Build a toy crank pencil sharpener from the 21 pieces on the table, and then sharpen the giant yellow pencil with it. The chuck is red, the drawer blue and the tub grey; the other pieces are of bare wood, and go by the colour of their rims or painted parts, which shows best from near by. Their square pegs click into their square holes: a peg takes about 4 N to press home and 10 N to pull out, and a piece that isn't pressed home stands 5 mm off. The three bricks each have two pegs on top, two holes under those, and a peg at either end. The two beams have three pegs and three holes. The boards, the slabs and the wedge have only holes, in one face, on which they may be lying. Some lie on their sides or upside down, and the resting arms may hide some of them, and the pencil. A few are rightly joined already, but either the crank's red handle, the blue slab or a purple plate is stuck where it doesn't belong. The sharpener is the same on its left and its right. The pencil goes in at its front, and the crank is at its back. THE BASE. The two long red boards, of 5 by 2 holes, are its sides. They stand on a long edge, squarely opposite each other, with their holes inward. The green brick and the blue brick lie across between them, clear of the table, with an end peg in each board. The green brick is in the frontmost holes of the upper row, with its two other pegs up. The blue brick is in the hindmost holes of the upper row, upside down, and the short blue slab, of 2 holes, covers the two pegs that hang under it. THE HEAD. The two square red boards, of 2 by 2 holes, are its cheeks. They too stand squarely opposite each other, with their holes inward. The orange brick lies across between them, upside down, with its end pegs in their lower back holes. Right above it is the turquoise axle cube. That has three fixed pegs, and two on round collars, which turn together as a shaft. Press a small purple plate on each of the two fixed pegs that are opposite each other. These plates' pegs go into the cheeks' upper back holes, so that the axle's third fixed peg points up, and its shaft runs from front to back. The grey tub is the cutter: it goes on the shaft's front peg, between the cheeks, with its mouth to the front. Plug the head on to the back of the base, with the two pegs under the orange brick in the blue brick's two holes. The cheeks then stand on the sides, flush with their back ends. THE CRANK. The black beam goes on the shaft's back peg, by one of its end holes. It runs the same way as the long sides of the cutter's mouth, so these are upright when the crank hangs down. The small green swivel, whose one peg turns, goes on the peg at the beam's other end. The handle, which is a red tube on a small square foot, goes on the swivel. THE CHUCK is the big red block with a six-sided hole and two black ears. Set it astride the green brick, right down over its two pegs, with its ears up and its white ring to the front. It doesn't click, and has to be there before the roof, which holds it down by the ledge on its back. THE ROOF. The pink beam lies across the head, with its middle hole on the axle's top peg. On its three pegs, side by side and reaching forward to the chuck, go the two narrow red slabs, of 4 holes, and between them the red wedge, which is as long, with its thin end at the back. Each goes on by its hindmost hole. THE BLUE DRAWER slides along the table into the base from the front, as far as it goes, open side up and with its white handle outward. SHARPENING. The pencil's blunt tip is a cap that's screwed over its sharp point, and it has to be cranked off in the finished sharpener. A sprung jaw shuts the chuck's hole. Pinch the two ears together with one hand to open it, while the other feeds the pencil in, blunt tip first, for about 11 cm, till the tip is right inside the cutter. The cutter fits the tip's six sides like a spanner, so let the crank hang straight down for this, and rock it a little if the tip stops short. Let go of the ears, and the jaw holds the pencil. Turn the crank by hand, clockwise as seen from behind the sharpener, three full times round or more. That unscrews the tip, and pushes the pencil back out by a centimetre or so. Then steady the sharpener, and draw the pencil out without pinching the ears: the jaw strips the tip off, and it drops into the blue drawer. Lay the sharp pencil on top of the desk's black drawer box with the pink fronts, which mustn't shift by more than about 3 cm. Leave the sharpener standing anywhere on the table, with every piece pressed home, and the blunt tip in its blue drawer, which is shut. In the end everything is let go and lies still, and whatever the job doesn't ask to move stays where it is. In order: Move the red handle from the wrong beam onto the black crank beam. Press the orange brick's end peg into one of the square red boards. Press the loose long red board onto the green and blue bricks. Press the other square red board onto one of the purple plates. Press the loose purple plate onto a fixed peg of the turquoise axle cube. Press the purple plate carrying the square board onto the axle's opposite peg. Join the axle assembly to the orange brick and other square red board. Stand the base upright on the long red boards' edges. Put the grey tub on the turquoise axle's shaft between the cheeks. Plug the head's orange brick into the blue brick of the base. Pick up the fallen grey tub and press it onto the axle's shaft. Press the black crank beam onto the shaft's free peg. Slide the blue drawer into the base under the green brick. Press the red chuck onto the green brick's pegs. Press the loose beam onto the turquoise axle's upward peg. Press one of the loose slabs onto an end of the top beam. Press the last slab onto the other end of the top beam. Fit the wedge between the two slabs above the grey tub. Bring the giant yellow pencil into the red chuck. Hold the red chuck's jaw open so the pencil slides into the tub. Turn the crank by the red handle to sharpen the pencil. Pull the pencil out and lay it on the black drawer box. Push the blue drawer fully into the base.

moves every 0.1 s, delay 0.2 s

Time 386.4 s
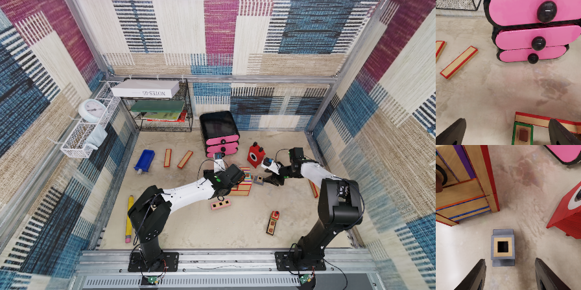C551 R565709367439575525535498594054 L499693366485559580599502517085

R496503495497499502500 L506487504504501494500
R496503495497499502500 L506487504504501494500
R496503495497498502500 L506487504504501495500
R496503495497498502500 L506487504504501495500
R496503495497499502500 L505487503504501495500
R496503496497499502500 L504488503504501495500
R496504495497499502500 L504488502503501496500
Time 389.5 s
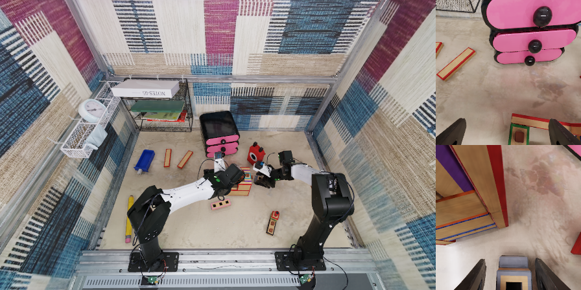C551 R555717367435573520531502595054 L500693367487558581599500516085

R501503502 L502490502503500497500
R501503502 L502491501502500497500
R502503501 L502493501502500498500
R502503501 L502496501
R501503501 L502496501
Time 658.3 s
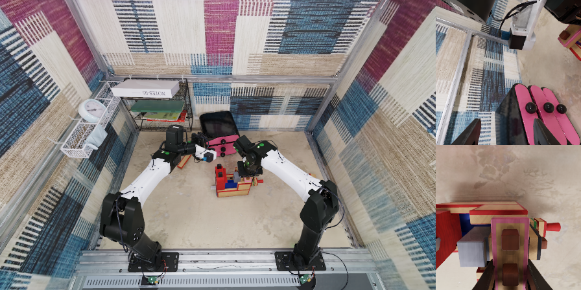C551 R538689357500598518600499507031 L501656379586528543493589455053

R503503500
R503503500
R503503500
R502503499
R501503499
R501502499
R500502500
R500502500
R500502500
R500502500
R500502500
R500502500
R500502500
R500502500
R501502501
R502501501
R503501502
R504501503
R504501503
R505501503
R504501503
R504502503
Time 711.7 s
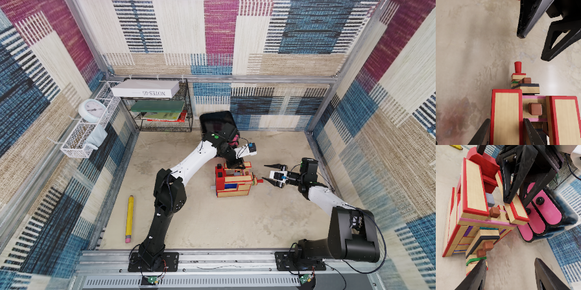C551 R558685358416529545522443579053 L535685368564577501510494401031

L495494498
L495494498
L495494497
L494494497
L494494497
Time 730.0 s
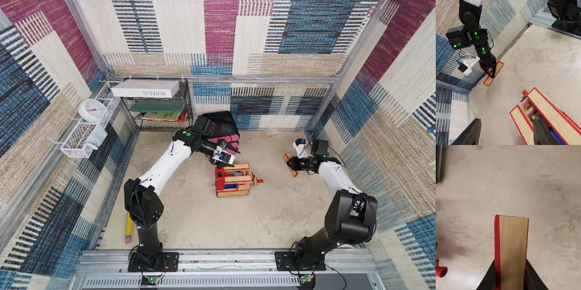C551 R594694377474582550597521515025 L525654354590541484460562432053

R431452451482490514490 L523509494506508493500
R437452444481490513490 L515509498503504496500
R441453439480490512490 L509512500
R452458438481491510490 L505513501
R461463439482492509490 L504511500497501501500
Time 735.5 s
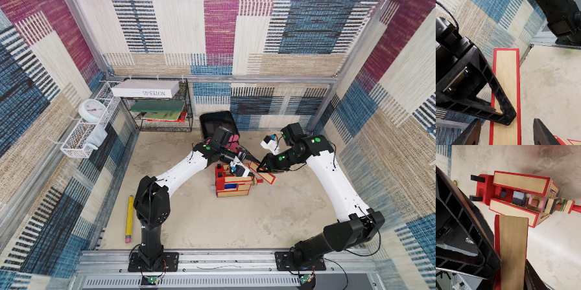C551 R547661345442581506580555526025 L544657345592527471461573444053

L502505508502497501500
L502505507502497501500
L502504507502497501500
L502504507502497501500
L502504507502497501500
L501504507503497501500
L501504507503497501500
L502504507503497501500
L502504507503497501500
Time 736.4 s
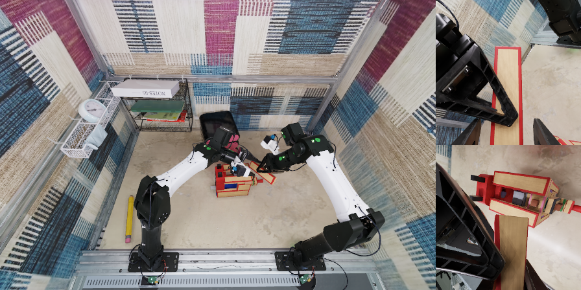C551 R547661345442581506580555526025 L545658346592527472461573443053

L501504507503497501500
L502504507503497501500
L501505506505499502500
L500506505508500502500
L500506505508500502500
L500503505507499502500
L500500506506499501500
L501499506506498501500
L501499506505498501500
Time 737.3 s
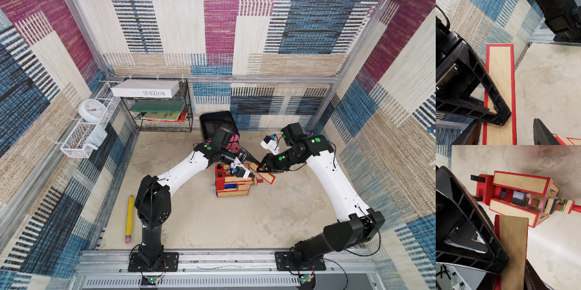C551 R547661345442581506580555526025 L544659345591529471460574446053

L501500506505498501500
L501500506504498501500
L501499506504498501500
L501499506504498501500
L501499506504498501500
L501499507505498501500
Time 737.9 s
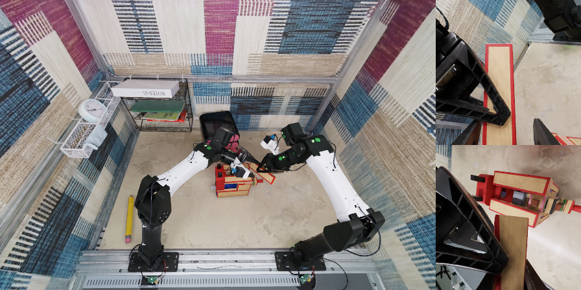C551 R547661345442581506580555526025 L544659345591529471459574446053

L501499507505498500500
L502499507505498500500
L502499507504498500500
L502500507504498500460
L502499507504498500460
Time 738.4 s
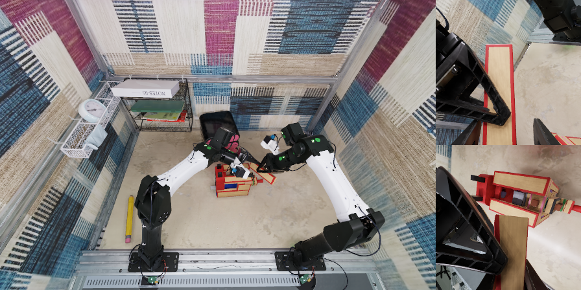C551 R547661345442581506580555526025 L544659345591530471459574446053

L501501506503498501464
L500503505503498502469
L500503505503498502469
L500503505503498502469
L500503505503498502490
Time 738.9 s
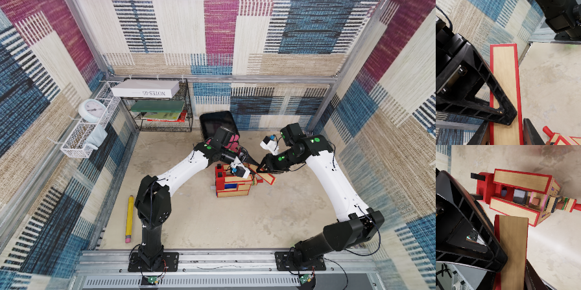C551 R546661344442581505579555525025 L545658345591529472460575447032

L500503505503498502490
L500503505503498502490
L501503505502498501490
L501504504
L501504503
L501504503
L501504503
L501504503
L501504503
L501504503
L501503503
L501503502
L501503502
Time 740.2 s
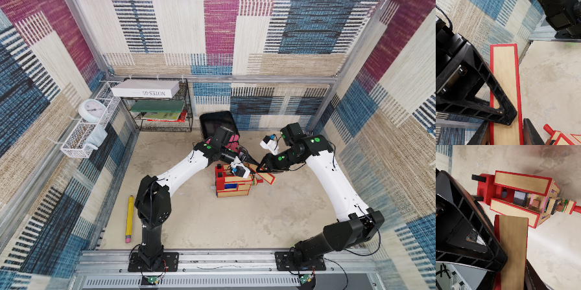C551 R546661345442581506579555526025 L545658346592530473460576448032

L501503501
L500503501
L500503501
L500503501
L500503501
L500503501
L500503501
L500503501
L500503501
R500500498500500500525 L500503501
R500500498500500500525 L500503501
R500500498500500500522 L500502500
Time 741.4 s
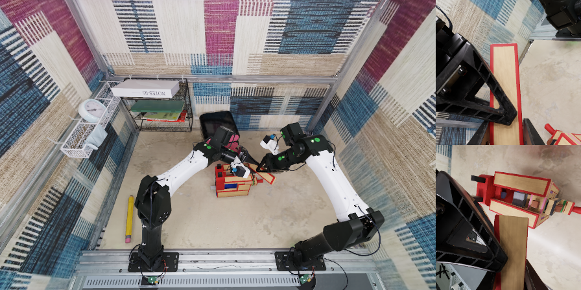C551 R546661345442581507580555526026 L545658346592530473460576449032

L500496497
L499491495500502498490
L499490495500503497490
L499489494500503497490
L499489494499503497490
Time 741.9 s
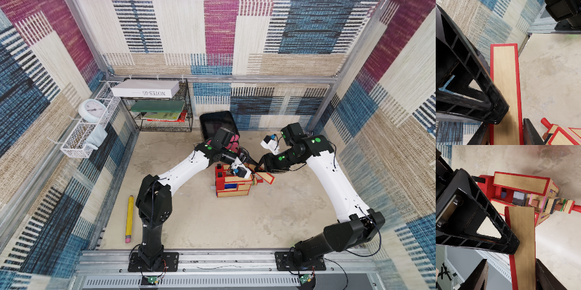C551 R547660345442581507580555525049 L545662348591533476459575448032

R504496499 L499489494499503497490
R509491499 L499489494499503497490
R511485498 L499489494499503497490
R513481499 L500489494499503497490
R512483498 L500489494499503497490
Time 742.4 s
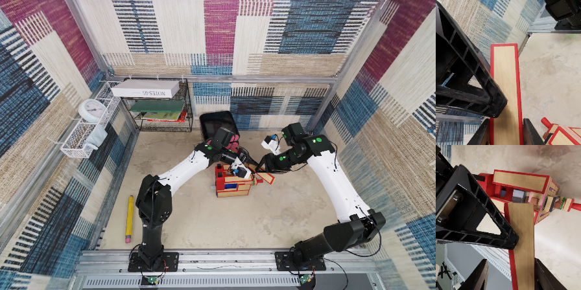C551 R548659344442581507580554525049 L545662348591533476459575448032

R511486497498498500500 L499489494499503497490
R506494498496497500500 L500489494499503497490
R502500499496497501500 L500489494499503497490
R499504500496498501500 L500489494499503497490
R498504501497498501500 L500489494499503497490
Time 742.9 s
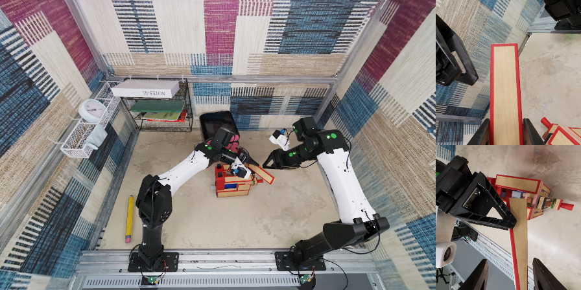C551 R553651344443582510581553527049 L545662348591533476459575448032

R498504502497498501500 L500489494499503497490
R498504503498499501500 L500489495499503497490
R497503504 L500489495500502497490
R497503504 L500490497
R497503504 L500491498
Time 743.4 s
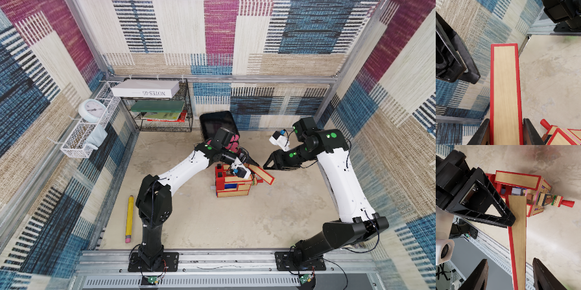C551 R553651343443582508581553526049 L545662347591533475459575448032

R497503504 L500491498
R497503504 L500491498
R497503504 L500491498
R497503504 L500491498
R497503504 L500492499
R498502503 L500492499
R499501502 L499493500
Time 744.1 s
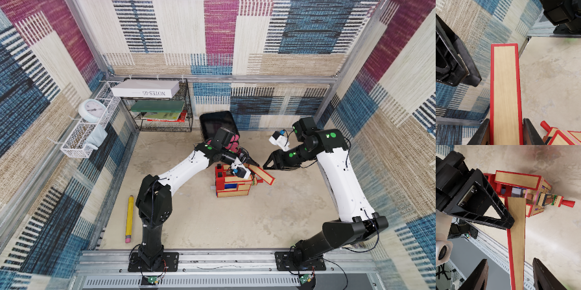C551 R553652343443582508580553526049 L545661347591532474459575448032

L499493500
L499493500
L499493500
L499494500
L499493500
L499494500
L499494500
L499494500
L499494500
L499494500
L499494500
L499495500
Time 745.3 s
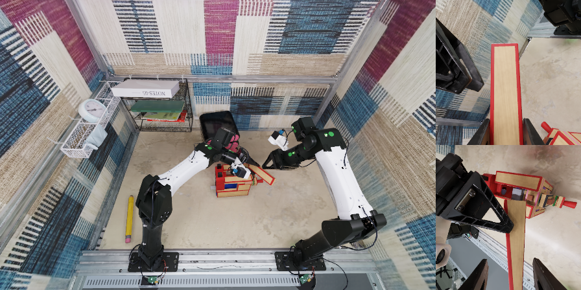C551 R553652344442582507580554526049 L545661347591531474459575448032

L499496500
L500498500
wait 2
L492498506493492505490
L484497512486484510490
L469497519475471517490
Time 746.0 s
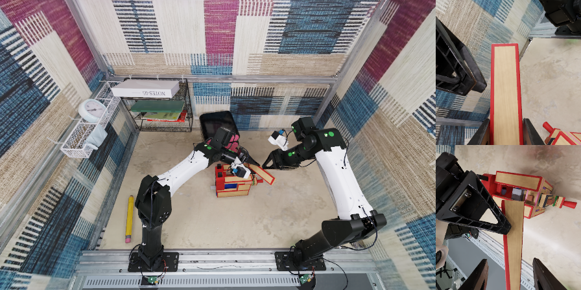C551 R553652344442582507580554526049 L545660347592531474460575448031

L457500525467460522490
L446505529461451523490
L441512528458447523490
R502502499 L436518526457444522490
R503502499 L432519525457441521490
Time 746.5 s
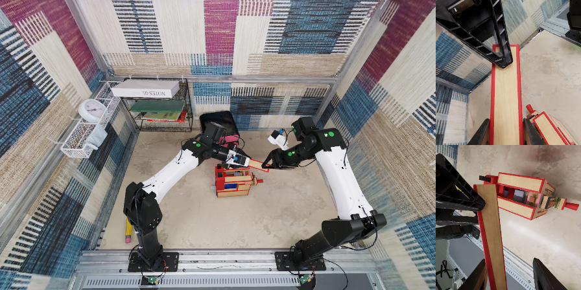C551 R552652344441580507579555527049 L534654352591542496473550418031

R504509504501498498500 L440521520461447523490
R504515510504496499500 L450522516464454525490
R506530521509492499500 L476526510474476526490
R506539530515488499500 L496540506479494527490
R510552537522483500500 L507556499482507527490
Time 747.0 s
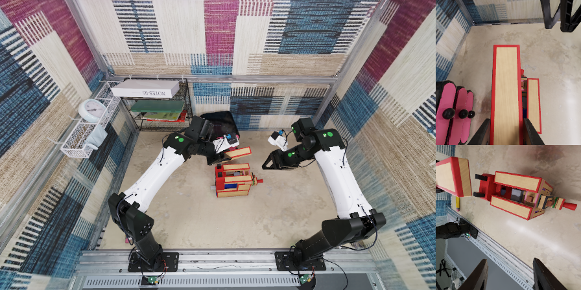C551 R553655345442581506579554528049 L515651361574564523521511403031

R512560542529479500500 L511560490484514525490
R512556538530479500500 L504554487488514521490
R509546534531480500500 L500544489493513517490
R504528528527483501500 L495540493495509513490
R502519522523487502500 L495538497497506510490
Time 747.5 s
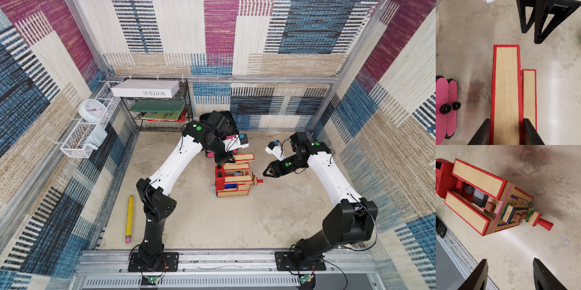C551 R560681354443582509574546550049 L521662361559580507513499401031

R499506516516491502500 L494538500498503508490
R497500511511494502500 L495535501499502507490
R496495508507496502500 L496519503502502505490
R496495505504498502500 L496505505504502503490
R496496503502498502500 L496502504505502502490
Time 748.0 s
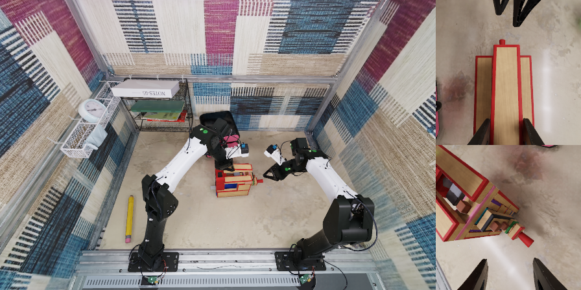C551 R562688359443580518567533566049 L520674358553585498508493401031

R496496502502499502500 L495502503504502503490
R496496502502499502500 L495503502503501503490
R496496502 L495505502502501504490
R496496501 L495506502502501504490
R496496500 L495505502502501504490
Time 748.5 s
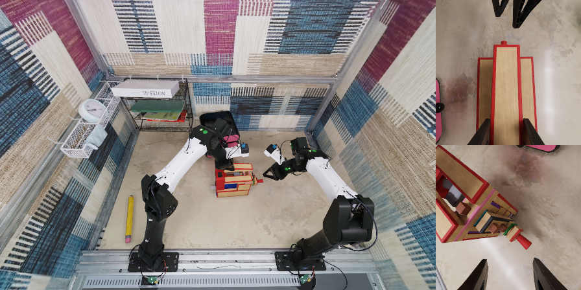C551 R562688359443580519567532567049 L521673359554584500507495400031

R497497500 L495506502502501504490
R497497500 L495506502502501504490
R497497500 L495506502502501504490
R497497500 L495506502502501504490
R497497500 L495505502502501504490
R497497500 L495505501502501503490
R497498500 L496505500
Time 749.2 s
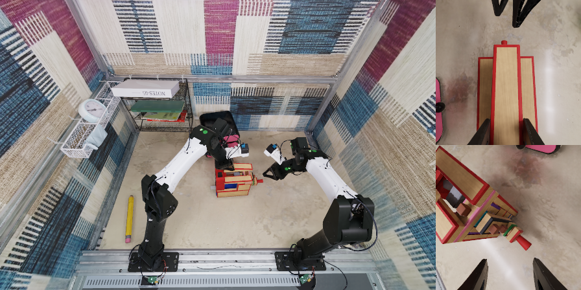C551 R562688360442579519566532568049 L521673359553584500507496400031

R498498500 L497504500
L497504500
L497503500
L497503500
L498504500
L498503500
L497503500
L497503500
L497503500
L497503500
L497503500
L499507499500499501490
L501511498499497500490
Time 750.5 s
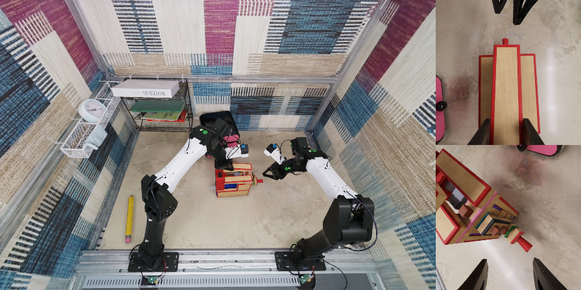C551 R561687360441579520566532568049 L520674359553585501506497400031

L502509499500497500490
L504503501
L504499503
L502498502
hold
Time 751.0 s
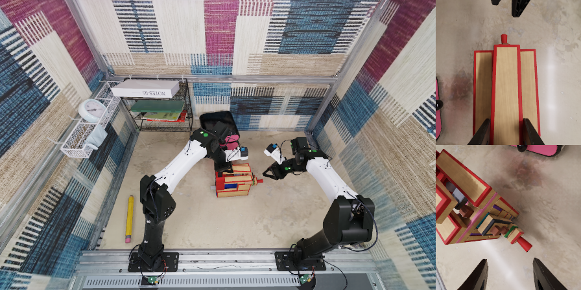C551 R561687360441578520566532568049 L520677358552586501507497400031

hold
hold
hold
L502501500498498499490
L503501500498497498490
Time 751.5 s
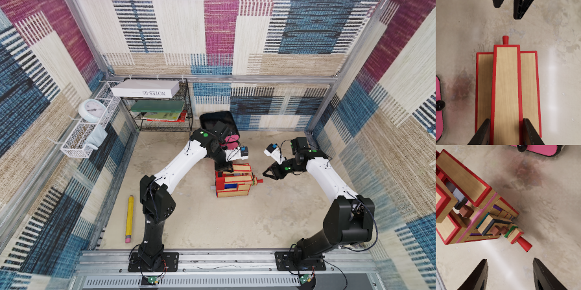C551 R561687360441578520566532568050 L520676359552585502508498400031

L503501500498498498490
L503501499
L503499499
L502499499
L502499499
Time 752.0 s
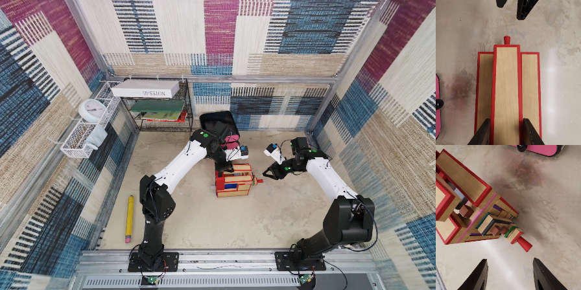C551 R561687360441578520566532568050 L520677359552585503511497401031

L502499499
L502499499
L502499498
L502499498
L502499498
L502499499
L502499499
L502499499
L502498497
L502498496
L502498497
L502498497
L502499497
L502499497
L502499497
L502499497
L501499497
L501499498
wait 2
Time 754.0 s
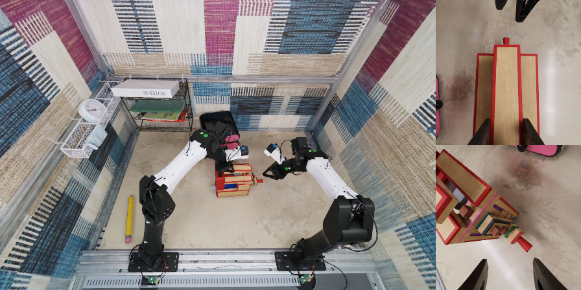C551 R561687360441578520566532568049 L521676359553585503511496401031

hold
L501503500
L500507500
L500510500
L500511501
L501510503
L501509503
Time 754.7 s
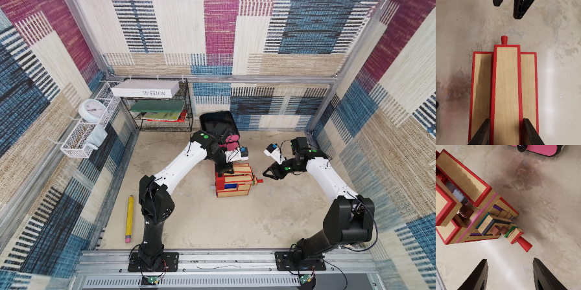C551 R561687360441578520566532568049 L521679358553585501510495401031

L500506503
L500502503
L500500503
L500501502
L499501502
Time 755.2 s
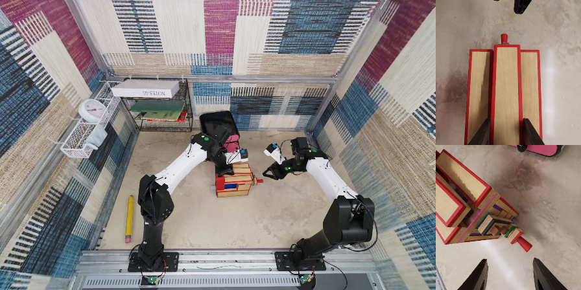C551 R561687360441578520566532568049 L521681358553585502510495401031

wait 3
L499502502
L498503503
L498506503
L499508502
L499509501
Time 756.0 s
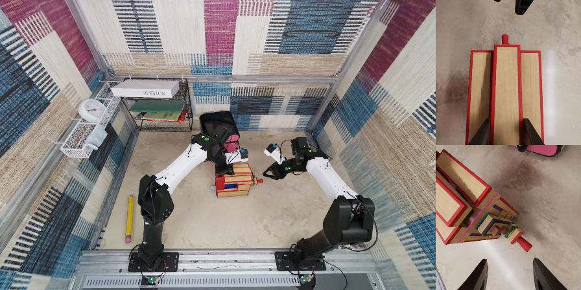C551 R561687360441578520566532568050 L521682358553584502510496401031

L499509500
L498506500
L498503500
L498503500
L498503500
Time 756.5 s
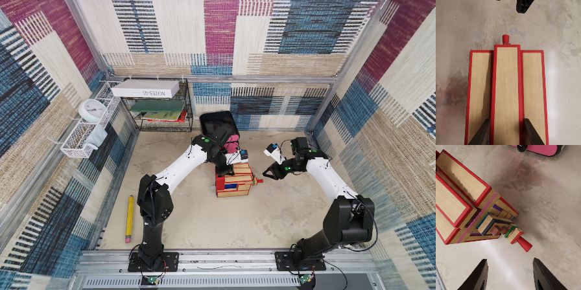C551 R561687360441578520566532568050 L521683359554584503510496401031

L498503500
L498503500
L498503500
L498503500
L498503500
L498503500
L498502500
L498502500
L498502500
L498502500
L498502500
L499503500
L500503500
L501503500
L501503500
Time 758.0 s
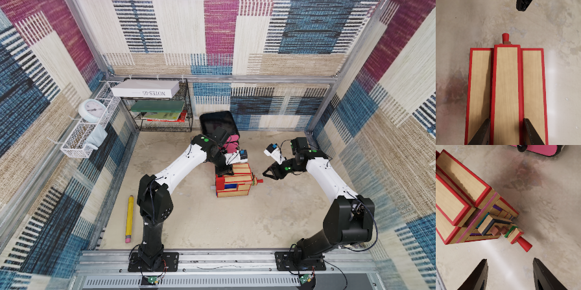C551 R561687360441578520566532568050 L521683359554584502510496401031

L500502500
L499501500
hold
L498501500
L497501500
L497502500
L497502500
L496502500
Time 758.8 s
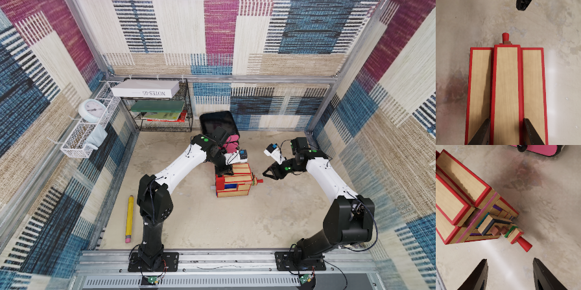C551 R561687360441578520566532568050 L520683359554584502510496401031

L495502500
L495502500
L495503500
L496504499
L496505499
L496506499
L497505499
L499503499
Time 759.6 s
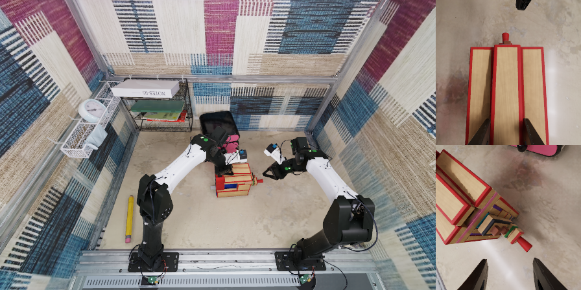C551 R561687360441578520566532568050 L520683359554584502509496401031

L499503499
L498503499
L498503499
L498503499
L498503499
L499503499
L499503499
L499503499
L499503499
L499503499
L499503499
L498503499
L498503499
L498503499
L498503499
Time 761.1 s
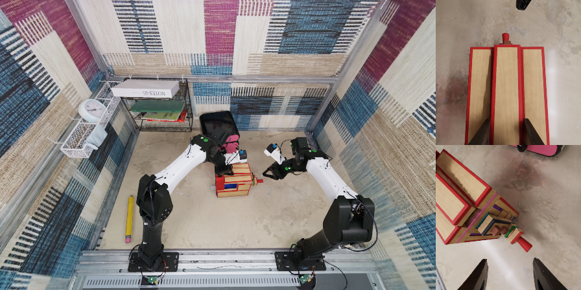C551 R561687360441578520566532568050 L520683359554584502509497400031

L498503499
L498503499
L498503499
L498504499
L499504499
L499506499
L499508499
L498509499
L498511499
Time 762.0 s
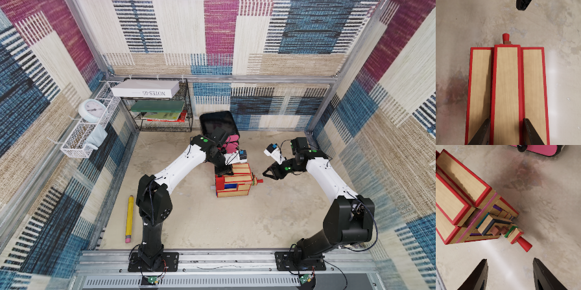C551 R561687360441578520566532568050 L520683359555584503509497400031

L497512499498499503490
L496513499498499504490
L495514499498499504490
L494515499497499505490
L494514499497499505490
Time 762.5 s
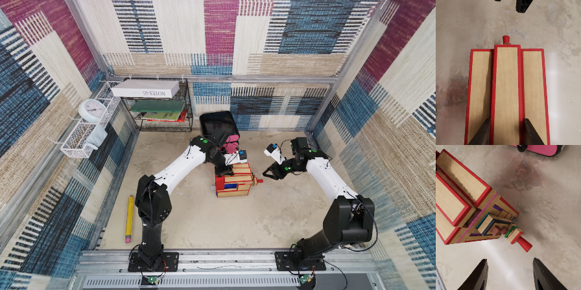C551 R561687360441578520566532568050 L521683359556583503509498400031

L494514499497499506490
L494515499497499506490
L494514499497499506490
L494513499497499505490
L495511499497499504490
L496509499498499504490
L496507499498500504490
L496508499498500504490
L496508499498500504490
L496507499498499504490
L496508499498499504490
L496508499498499504490
L496508499498500504490
L496508499498500504490
L496508499498500504490
L496508499498499504490
L496508499498499504490
L497507500498499503490
L497507500498500503490
L497507500499500503490
L497503500499499503490
L497499500499499503490
L496500500499499503490
L497500500
L497501500
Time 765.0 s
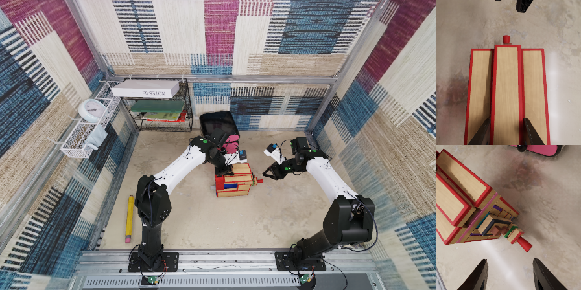C551 R561687360441578520566532568050 L521683359556583503510498400031

L497500501
L496501501
L495501501
L495501501
L494501501
L494502500
L495503500
L495504500
L495505500
L495505499
L497504499
L497504499
L496504499
L496504499
L496504499
L496504499
L496504499
L496504499
L497504499
L497503500
L497503500
L497503500
L498503500
L497503500
L497503500
L497503500
L497503500
L498503500
L498503500
L498501500
L499500499
L499500498
L499501498
L499501497
L499502497
L499503497
L498504498
L498505498
L497506499
L498504500
L498502500
L498502500
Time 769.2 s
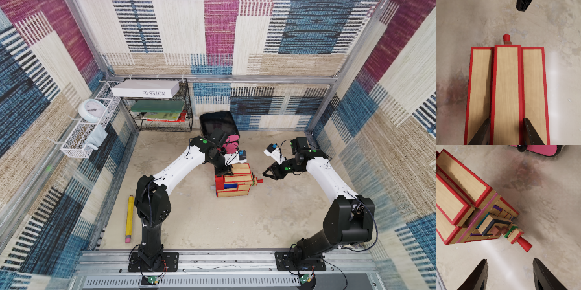C551 R561687360441578520566532568050 L520683359556583504510498400031

L498503500
L498503500
L498503500
L498503500
L498503501
L498502500
L499502500
L499502500
L499502500
L499502500
L499502500
L499502500
L499502500
L499502500
L501501501
L501500501
